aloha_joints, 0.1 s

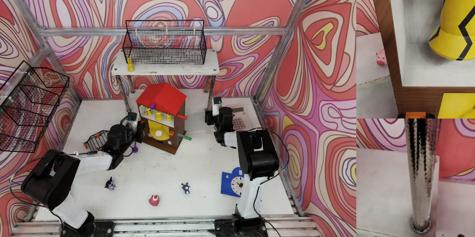R joints 6 112 57 37 -4 -2, 534 -244 131, 94 16 -30, 17 -99 1, 58. L joints -24 96 40 42 0 1, 425 112 157, 89 -39 -25, -40 -92 0, 16. Camera -123 -58 873, 63 -1 -78, -2 -100 -1
[-0.426, 1.676, 0.692, 0.733, 0.005, 0.010, 0.19, 0.108, 1.955, 0.990, 0.646, -0.076, -0.035, 0.67]

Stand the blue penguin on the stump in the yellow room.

[-0.492, 1.620, 0.636, 0.724, -0.107, -0.024, 0.00, 0.108, 1.955, 0.990, 0.646, -0.076, -0.035, 0.68]
